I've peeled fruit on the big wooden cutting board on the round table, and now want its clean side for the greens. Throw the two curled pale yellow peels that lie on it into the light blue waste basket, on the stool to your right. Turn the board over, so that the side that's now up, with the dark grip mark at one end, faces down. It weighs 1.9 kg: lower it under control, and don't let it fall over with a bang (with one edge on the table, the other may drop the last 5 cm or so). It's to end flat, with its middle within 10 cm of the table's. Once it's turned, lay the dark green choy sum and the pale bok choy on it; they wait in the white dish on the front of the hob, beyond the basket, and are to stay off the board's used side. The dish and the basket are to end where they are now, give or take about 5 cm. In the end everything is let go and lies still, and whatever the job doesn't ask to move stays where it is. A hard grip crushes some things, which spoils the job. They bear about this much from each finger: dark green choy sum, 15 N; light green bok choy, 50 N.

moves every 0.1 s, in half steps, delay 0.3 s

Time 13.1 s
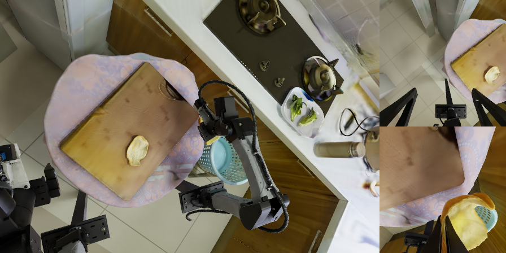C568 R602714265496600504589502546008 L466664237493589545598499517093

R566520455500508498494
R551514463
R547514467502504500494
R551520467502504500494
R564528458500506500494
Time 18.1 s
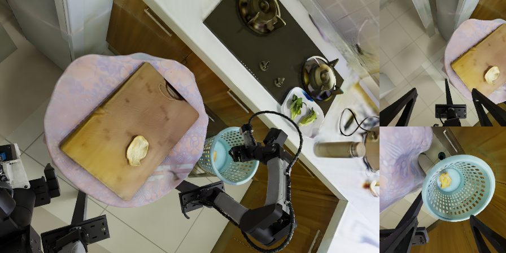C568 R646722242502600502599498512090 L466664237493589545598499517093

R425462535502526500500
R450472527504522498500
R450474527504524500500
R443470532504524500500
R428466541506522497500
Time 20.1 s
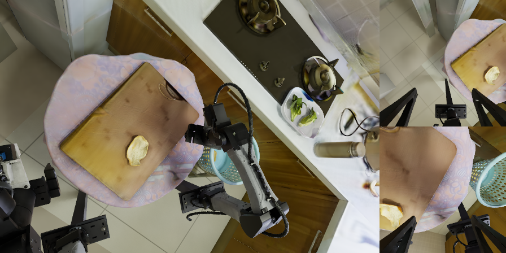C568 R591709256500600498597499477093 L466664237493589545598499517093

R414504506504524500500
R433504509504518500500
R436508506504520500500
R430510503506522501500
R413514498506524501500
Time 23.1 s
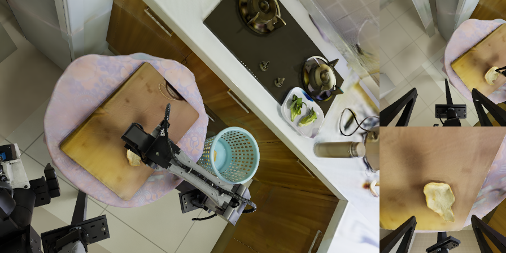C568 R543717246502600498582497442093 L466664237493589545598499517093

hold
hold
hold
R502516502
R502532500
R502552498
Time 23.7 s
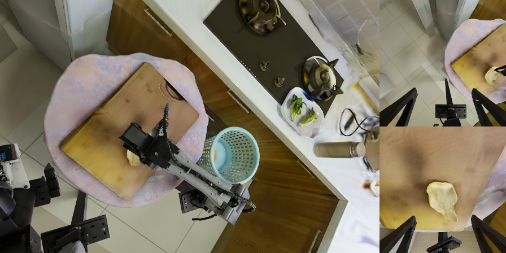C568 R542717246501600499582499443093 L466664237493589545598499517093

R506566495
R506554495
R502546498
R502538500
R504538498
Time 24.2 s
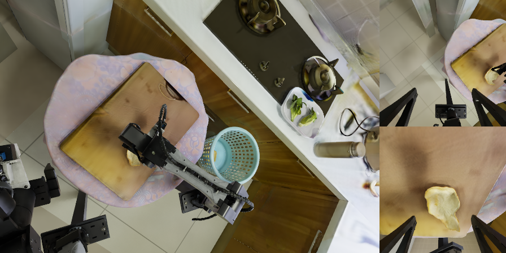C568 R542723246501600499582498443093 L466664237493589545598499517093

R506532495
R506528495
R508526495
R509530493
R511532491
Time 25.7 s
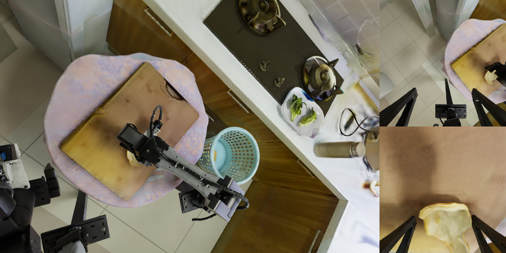C568 R541733247500600500582500443093 L466664237493589545598499517093

hold
hold
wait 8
R502502498500498498460
R502502498500498498460
R506500495500498498460
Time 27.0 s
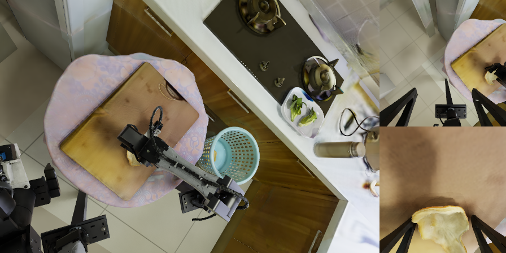C568 R542734246501600499582499443093 L466664237493589545598499517093

R506500495498498496460
R506500495498498496460
R506500495498498496460
R510458495
R516416494
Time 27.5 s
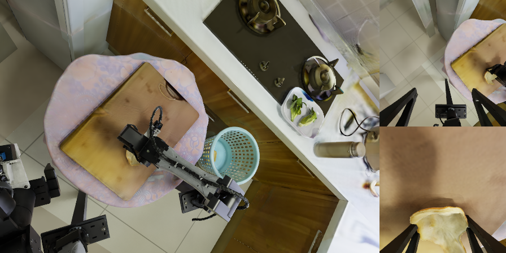C568 R542734247500600500582500443071 L466664237493589545598499517093

R532380495
R536354502505500506490
R529378505507500509490
R519418506507500509490
R505458506505498506490
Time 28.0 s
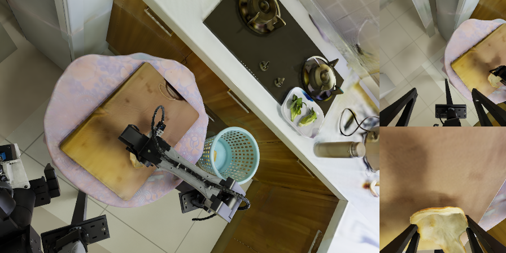C568 R545727244506600496582493444071 L466664237493589545598499517093

R497474506505498506490
R491474511505498508490
R489474513507500509490
R487474513507500509490
R489478511505500510490
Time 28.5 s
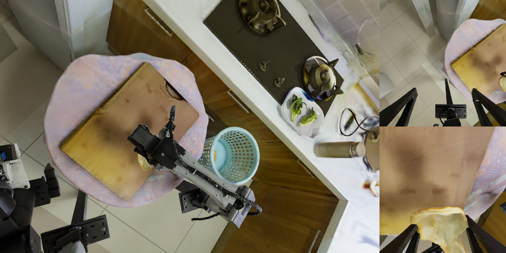C568 R550718244506600497582494443071 L466664237493589545598499517093

R493482509505500508490
R494490505
R496496500
R496500500
R496502500
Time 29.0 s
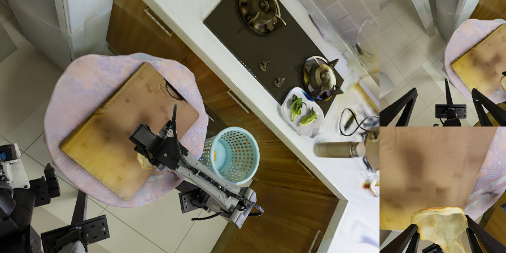C568 R549715245503600499583497444071 L466664237493589545598499517093

R496502500
R496502500
hold
hold
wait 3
R527500507498496500490
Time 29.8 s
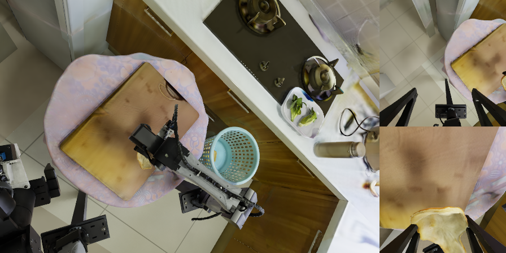C568 R548714246502600500583498444071 L466664237493589545598499517093

R556496517498490500490
R581494524500486498490
R591494525500482498490
R590498521498478496490
R568504514498480496490
R569504511498478496490
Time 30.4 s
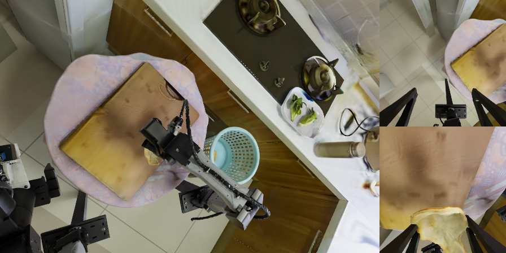C568 R554713249500600500583500445070 L466664237493589545598499517093

R574504513496478496490
R586502516496476496490
R570502513496480496490
R571506503495478494490
R574508499495476494490
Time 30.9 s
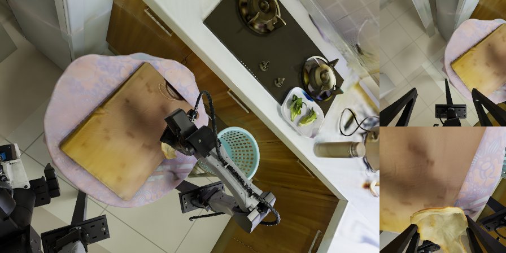C568 R571711255499600501588501452070 L466664237493589545598499517093

R589508501493476495490
R572506501496482496490
R570512495496478496490
R573518489494476497490
R586520492496476496490
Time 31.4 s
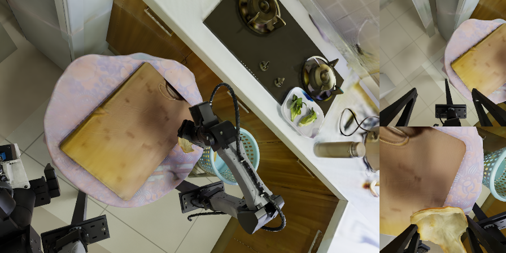C568 R586711260499600502591501459070 L466664237493589545598499517093

R570516495498482498490
R565520490498478498490
R567522487498478498490
R579528484498476498490
R565524488498482498490
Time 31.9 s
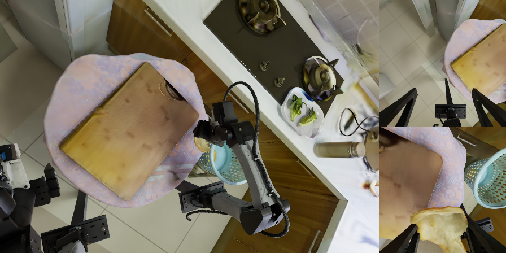C568 R601712259500600500594500467070 L466664237493589545598499517093

R561526484500480498490
R565528484500478500490
R574534477500478500490
R561528482500482500490
R554530479500480500490
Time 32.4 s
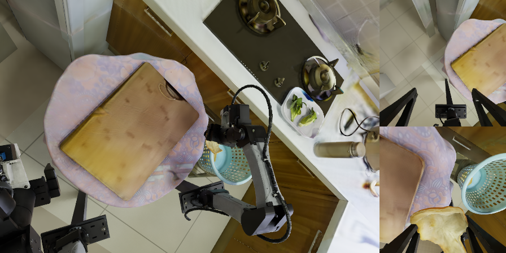C568 R615716257500600499597500475070 L466664237493589545598499517093

R556534476500480500490
R569540469500480500490
R556532474500484500490
R552532477500482500490
R556536474500480500490
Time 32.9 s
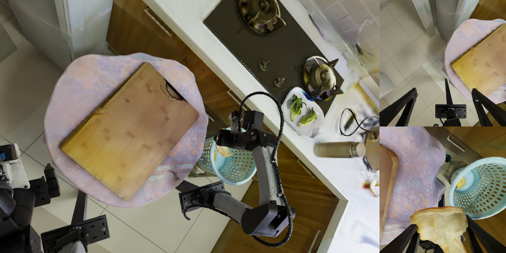C568 R629721252500600499598500481070 L466664237493589545598499517093

R567544465500480500490
R553540471498484500490
R550542473496482500490
R554546473496480502490
R561552466496482502490
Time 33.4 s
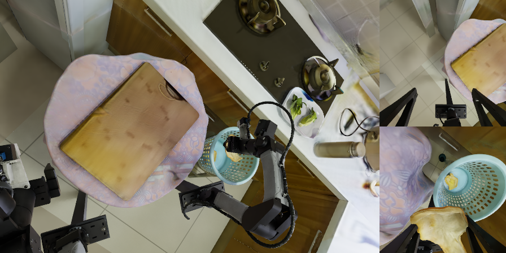C568 R642726246501600501599499486070 L466664237493589545598499517093

R551546467496484502490
R538540474496482502490
R532536479496482502490
R530536477494486505490
R526534477494490505490
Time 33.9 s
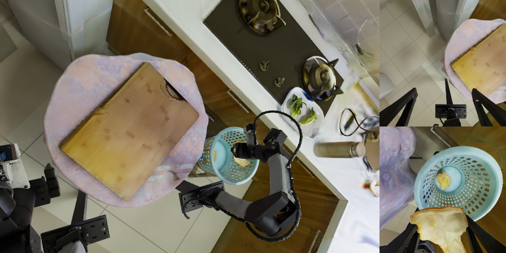C568 R654731241501600501600499492070 L466664237493589545598499517093

R518530482496490504490
R515526487496492502490
R513524489496492504490
R511524487496494504490
R511524487496496504490
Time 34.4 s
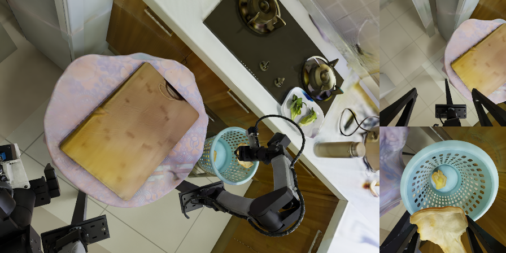C568 R661735238502600501600498498070 L466664237493589545598499517093

R511520489496496504490
R507520491496496504490
R501516494496496504490
R500514498
R498512498
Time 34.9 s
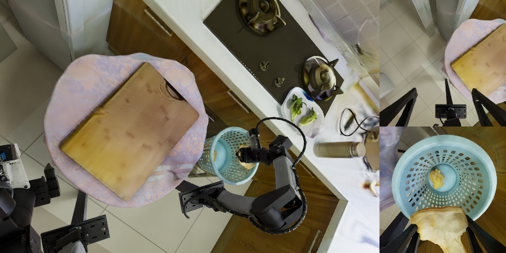C568 R663737236501600501600499500070 L466664237493589545598499517093

R498512496
R498512496
R498510496
R500506498
hold
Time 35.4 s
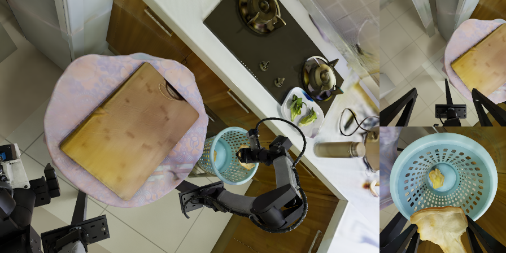C568 R664738236501600500600499502070 L466664237493589545598499517093

hold
hold
hold
R495472509500494500524 L494518517501502490477
R489444515500486500524 L487536531504502482477
R472424521500478500522 L483554550505504471488
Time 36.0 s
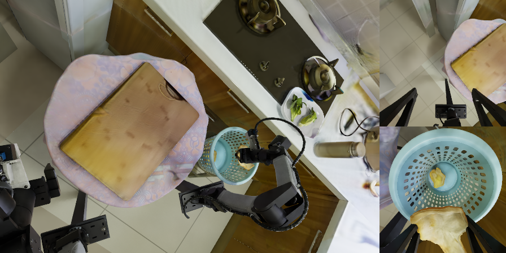C568 R664739236500600499600500502070 L466664237493589545598499517093

R454414521500472502500 L482562560509506467500
R439414516496470502500 L483556568513508465500
R448440505494478505500 L491534553514508475500
R434460502495478507500 L493530553516510474500
R420474502494474505500 L493536553515510472500
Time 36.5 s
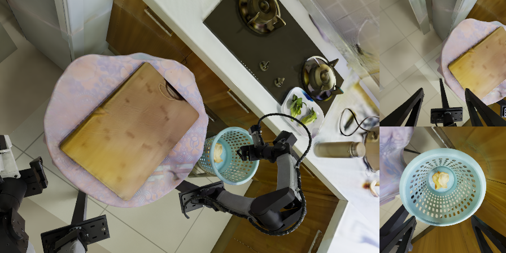C568 R663728241502600502599498512093 L463673242504589545597486519071

R404476507494468505500 L488548557515510466500
R422482502496476502500 L491542549511508473500
R421494496494480505500 L493540549511508473500
R415502494492480505500 L493536551513508471500
R403502499494478505500 L487544555515508466500
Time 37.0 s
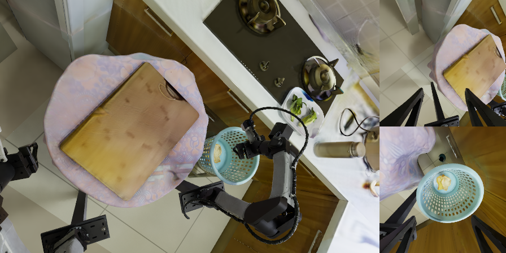C568 R651720247502600502595498532093 L459682251520585548593469517071

R421500496496484502500 L488540545511506471500
R425502495496486502500 L491536547513508471500
R421504498496484502500 L493532549515508470500
R408508501496480502500 L487540555517508466500
R425506495496486500500 L487528548515506472500
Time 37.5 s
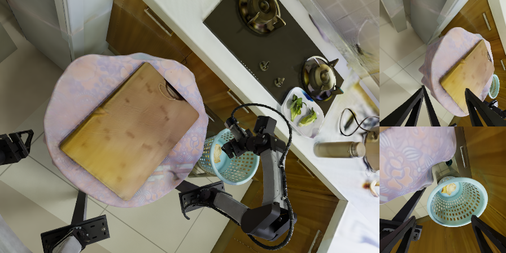C568 R636720250501600501588499548093 L456692260535579550587453514071

R431510497496488500500 L487524548517506472500
R430514501498488500500 L487522550517506472500
R418520504498482500500 L485530556519506468500
R434522500498488500500 L488528543515506472500
R440532502496490500500 L491532535515504468500
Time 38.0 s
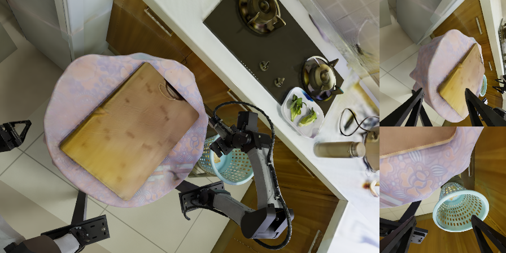C568 R621720253500600500579499562093 L454702267549570552578438511071

R438540502496490500500 L491530535515504468500
R426548507498486500500 L488536539517504464500
R438542502498488500500 L491530531515504470500
R468526499 L496542524515504466500
R490514497 L498544518517504464500
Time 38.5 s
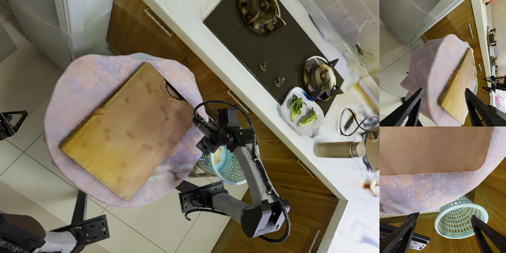C568 R607724255500600500569500572093 L451711275560559554567426507071

R497510492500506500500 L496550520516504462500
R499510490 L499536510511504469500
R499510488 L504526504511502471500
R501508488 L506512499511502473500
R501506490 L504512502512500475500
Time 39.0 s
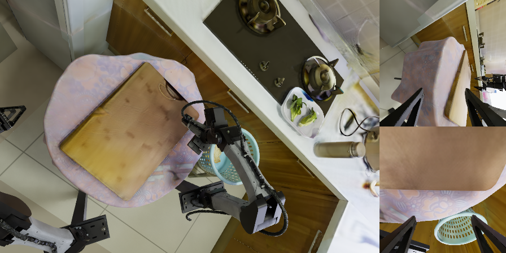C568 R601727257500600501565499576093 L449724280570545555553415502071

R501502494 L502520500508500475500
L504518496506500475500
L502512498506500477500
L502508496506498479500
L504508496504498480500
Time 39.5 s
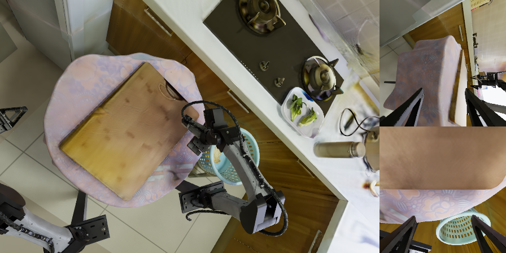C568 R601729255501600499567500575093 L450730281575536555545410498071

L502508496502498480500
L502508498502498480500
L502504496502496482500
L501498494500496484500
L501492494501496486500
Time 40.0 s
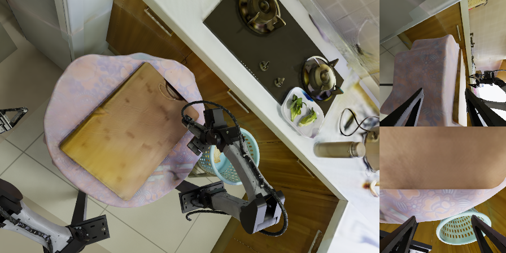C568 R601729255501600499567500574093 L450733281578531555540409495071

L502494496499496486500
L502494496499496486500
L500494496499496488500
L500496498499496490500
L500500498499496492500
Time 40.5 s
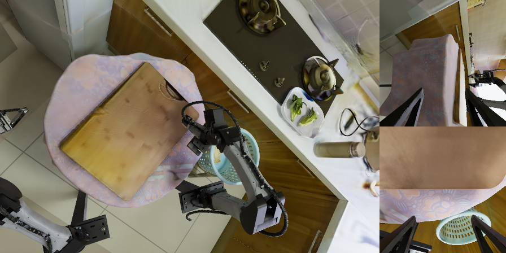C568 R601728255501600500567500574093 L450734280579529554538408494071

hold
hold
L502504498
L502506498
L502506498
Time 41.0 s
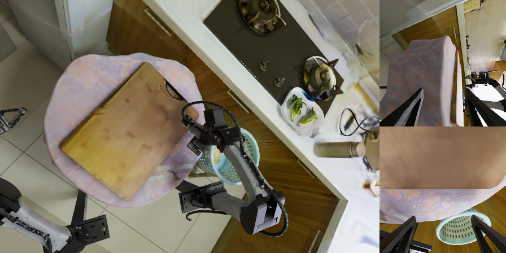C568 R601728255501600500567500574093 L450733280579525556534406494071

L502504498
L502504498
hold
hold
hold
hold
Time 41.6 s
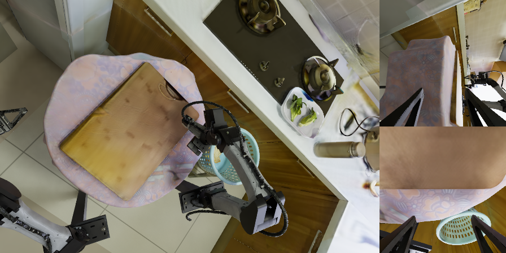C568 R601728255501600500567500574093 L450734280579524556533406495071

R494512503
R491524507
R483542512
R478558518
R474558523
R471546529
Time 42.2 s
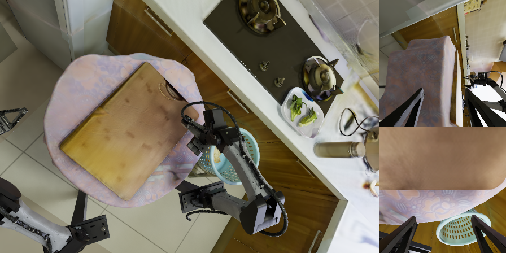C568 R601730256500600500566500575093 L450734280579524556532406496071

R466526540506502503500
R462512548511500507500
R458500564519500512500
R453496575526500518500
R446496582526496520500
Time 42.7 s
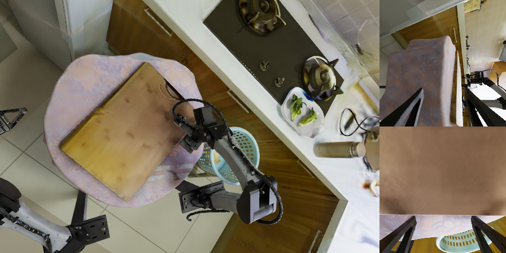C568 R596738258501600499565500576093 L450734280579525556533406495071

R433494597528490521500
R420494610526484522500
R413494615524478522500
R407494614522476520500
R406494608520476520500
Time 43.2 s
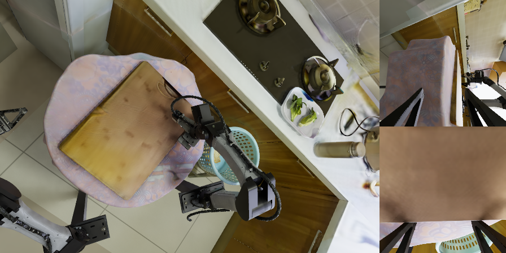C568 R594738262500600502566499575093 L450734280579525556533406495071

R407494599518476518500
R408496591514476517500
R408498583512476517500
R407500577510476517500
R404502572510476515500
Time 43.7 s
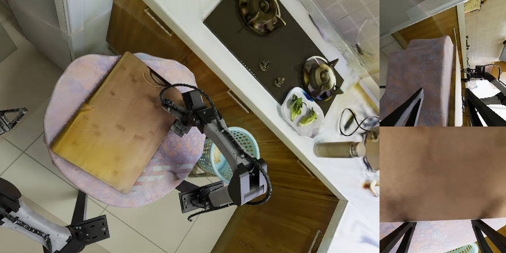C568 R584738276497600506556497583093 L450734280579525556533406495071

R404504568508474515500
R400506564508474515500
R399508558506474516500
R416510542504478516500
R419512536503480514500
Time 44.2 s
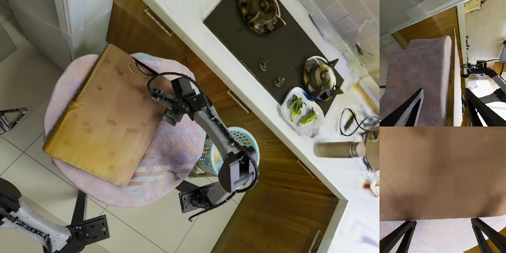C568 R575737287496600507547496588093 L450734280579525556533406496071

R421514530501480514500
R421514530501480514500
R426514523501482514500
R428514519502482516500
R429516517502484516500
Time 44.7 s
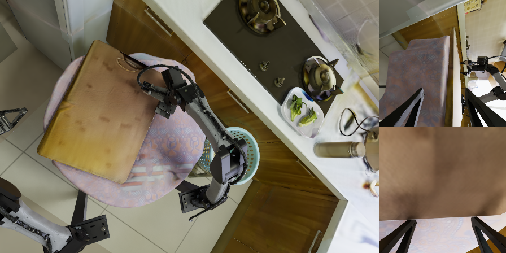C568 R567737294496600507539495592093 L450734280579525556533406496071

R429516517501482514500
R427518517501482514500
R427518517502482516500
R429518515500482516500
R431518513500484516500
